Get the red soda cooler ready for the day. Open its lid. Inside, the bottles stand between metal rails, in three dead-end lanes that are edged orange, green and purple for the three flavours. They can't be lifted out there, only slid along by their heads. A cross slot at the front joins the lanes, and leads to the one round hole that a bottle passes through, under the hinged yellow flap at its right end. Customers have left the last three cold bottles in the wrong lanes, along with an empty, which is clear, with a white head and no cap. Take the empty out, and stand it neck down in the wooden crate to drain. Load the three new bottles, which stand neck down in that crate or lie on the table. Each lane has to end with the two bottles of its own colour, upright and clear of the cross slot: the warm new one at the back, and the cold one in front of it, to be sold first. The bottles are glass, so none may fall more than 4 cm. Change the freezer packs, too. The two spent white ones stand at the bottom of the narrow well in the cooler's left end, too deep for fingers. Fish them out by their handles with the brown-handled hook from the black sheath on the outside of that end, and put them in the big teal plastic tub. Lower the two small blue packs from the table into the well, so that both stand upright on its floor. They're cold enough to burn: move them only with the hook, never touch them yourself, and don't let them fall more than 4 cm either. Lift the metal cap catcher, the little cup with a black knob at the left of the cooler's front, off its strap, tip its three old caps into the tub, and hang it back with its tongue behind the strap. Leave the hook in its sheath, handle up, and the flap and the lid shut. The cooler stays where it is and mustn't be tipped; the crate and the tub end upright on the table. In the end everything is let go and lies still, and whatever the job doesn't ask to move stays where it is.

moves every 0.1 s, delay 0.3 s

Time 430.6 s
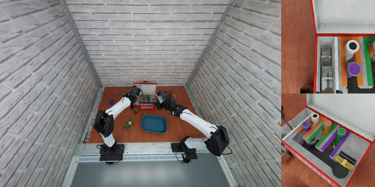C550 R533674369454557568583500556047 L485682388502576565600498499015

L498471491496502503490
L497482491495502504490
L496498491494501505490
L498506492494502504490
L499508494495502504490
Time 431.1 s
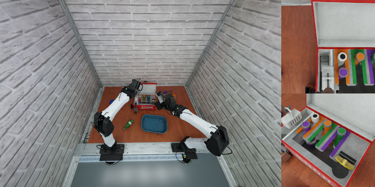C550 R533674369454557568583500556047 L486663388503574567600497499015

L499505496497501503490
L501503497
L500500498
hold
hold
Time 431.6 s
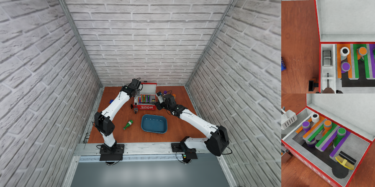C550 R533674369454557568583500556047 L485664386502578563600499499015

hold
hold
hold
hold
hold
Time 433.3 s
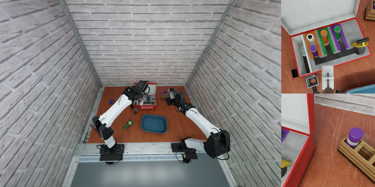C550 R565674381479558579597500525047 L504652366520577560594502466015

R521497509501506500500 L560527445499522497490
R510494507502503501500 L558530454500516495490
R505491506503502501500 L557535463500511494490
R502489505504501501500 L548547477500504496490
R500489505504500501500 L540552487500499496490
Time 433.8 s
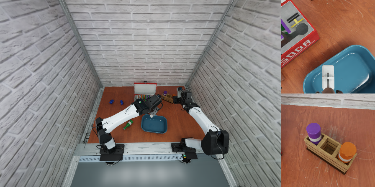C550 R582676385494560580600500508047 L528660340538580547575503434015

R500489505504500501500 L525550497500496496490
R500489505504500500500 L516545503501495494490
R499489505504500500500 L509537505501495494490
R499491504503500500500 L507531505501496494490
R500495502 L507523503500497494490
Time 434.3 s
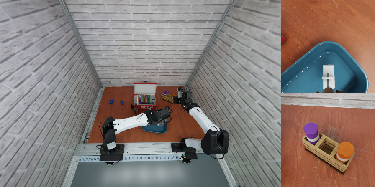C550 R583676385495560580600500507047 L543680330541581543569504428015

L505519502500498495490
L504512501500498495490
L503508501500498496490
L502505500499498497490
L501504500
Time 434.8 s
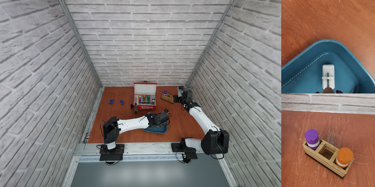C550 R583674386494558582600500507047 L544690331542579545571503429015

L499505499
L499505499
L499505499
L499504499
hold
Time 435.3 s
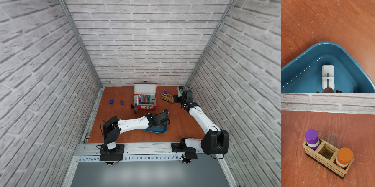C550 R583674386494558582600500507047 L545691332543578545571501430015

hold
hold
hold
L497501497499501502490
L495503495498502503490
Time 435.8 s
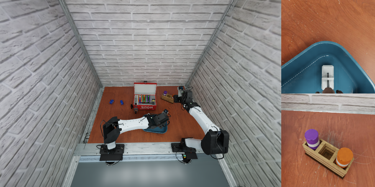C550 R583674386494558582600500507047 L545692331544578545572500431015

L493503493496502504490
L491504491495503506490
L492503492496502505490
L495500495497502503490
L498497497
L499496497
L499496498
L499496498
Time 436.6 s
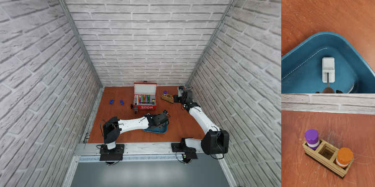C550 R583674386494558582600500507047 L543694330541581542571501430015

L500495499
L501494500
L502494501
L502494501
L501497501
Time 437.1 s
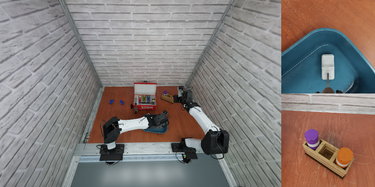C550 R583674386494558582600500507047 L542694329540582541571501429015

L500498501
L500498501
L500498501
L500498501
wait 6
L500488500
L500477500
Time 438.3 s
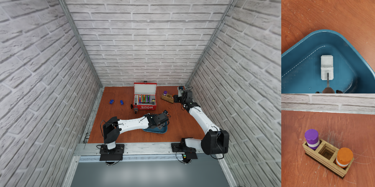C550 R583674386494558582600500507047 L543693329541582540570500429015

L499462500
L497453499
L492457501
L488466502499499504490
L478480510498497506490
L472488517498495507490
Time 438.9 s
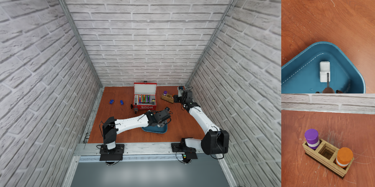C550 R583674386494558582600500507047 L545680330544579542570498429015

L458491535498489507490
L450488546498485505490
L443486556498481503490
L440487559498479503490
L440492559498478502490
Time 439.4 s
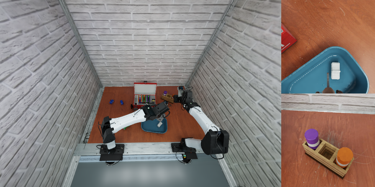C550 R583674386494558581600500507047 L537668338539580545575499434015

L441497557498478503490
L442502557498477503490
L443503558497477502490
L447510559497478502490
L449520559496478503490
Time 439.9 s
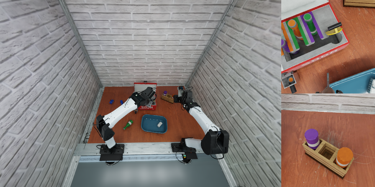C550 R583674386494558581600500507047 L512661363524580555592499461015

L459530549495482504490
L467532541495485503490
L479533528496489502490
L488532522497491501490
L496533515498494501490
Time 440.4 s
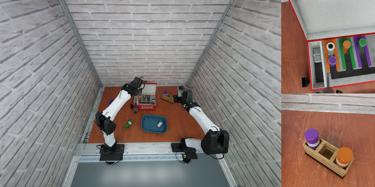C550 R583674386494558581600500507047 L490660385508580560599499488015

L499540511497496502490
L500538508496497502490
L500529507497497502490
L500519507499497501490
L499519506498497501490
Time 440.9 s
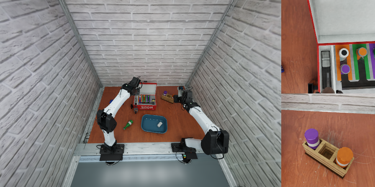C550 R583674386494558581600500507047 L485666390504581559600499494015

L498520505497497502490
L498520504497497502490
L498519503497497502490
L498516502497498502490
L499509502
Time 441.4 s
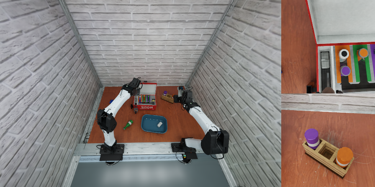C550 R583674386494558581600500507047 L486668391504580560600499495015

hold
L499498500
L500497500
L500498500
L500498500
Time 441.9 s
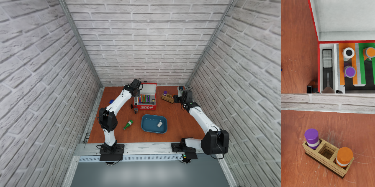C550 R583674386494558581600500507047 L485673391501582557600501497015

L500498499
L500498500
L500498499
L500498500
L500498500
L500507502
L501517505
L501530509
L501539511
L503538512
L505536513
L505530512
L505525510
L505522508
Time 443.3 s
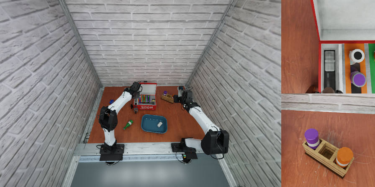C550 R583674386494558581600500507047 L484684394500582557600501499015

L505521507
L504517505
L503513502
L503510500
L503509499
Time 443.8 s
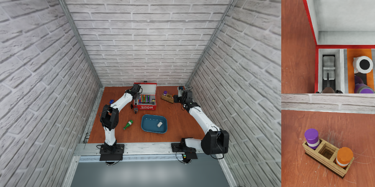C550 R583674386494558581600500507047 L485691397500581558600500499015

L503509499
L502509498
L502509498
L502507498
L502504499
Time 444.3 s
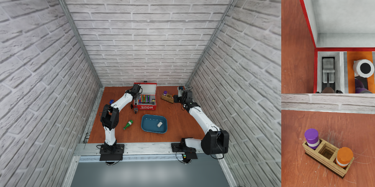C550 R583674386494558581600500507047 L485692398501581559600500499015

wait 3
L500498503502499500490
L500497506504499500490
L500495508505498500490
L499494510506498500490
L499494508505498501490
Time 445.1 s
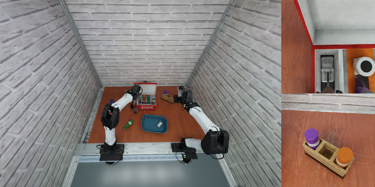C550 R583674386494558581600500507047 L485694398502582558600500497015

L498495506504498501490
L498492505500499501490
L497488506498500502490
L498481506497500502490
L498473505497500501490
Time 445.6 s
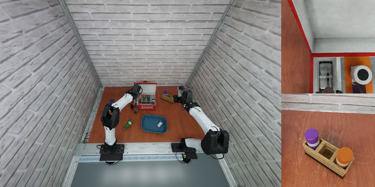C550 R583674386494558581600500507047 L486693400502579561600499498015

L497465495497500501490
L498459487
L498456480
L497451476
L497446473
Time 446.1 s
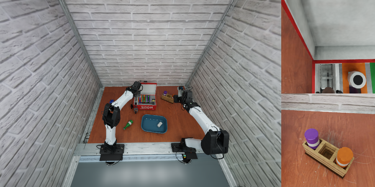C550 R583674386494558581600500507047 L486687402501581559600501497015

L496439471
L495440474503499498490
L493445477504498498490
L493459482503498498490
L494471487503498499490
